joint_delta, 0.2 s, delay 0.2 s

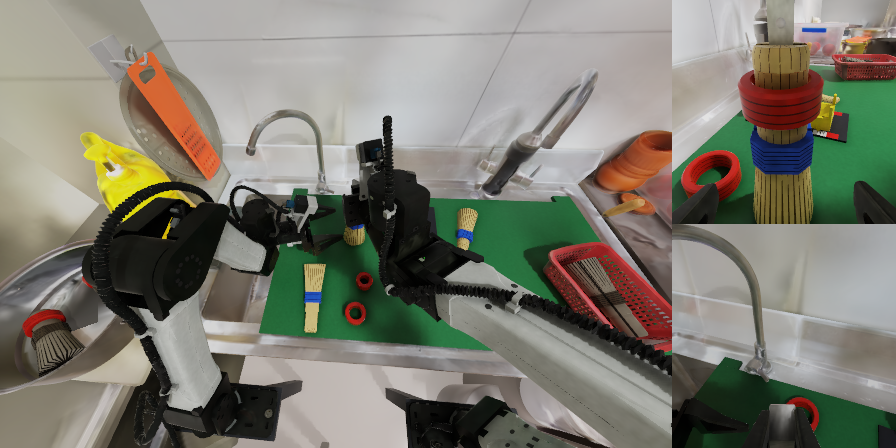R joints 35 82 50 15 17 4, 398 -17 230, 92 28 -27, 29 -96 1, 15. L joints -5 122 44 73 69 5, 387 38 96, 28 -96 -3, -96 -28 1, 81. Camera 78 -2 556, 55 7 -83, 7 -100 -3

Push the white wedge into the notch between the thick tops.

R500509478536500501485 L500500500500500500499
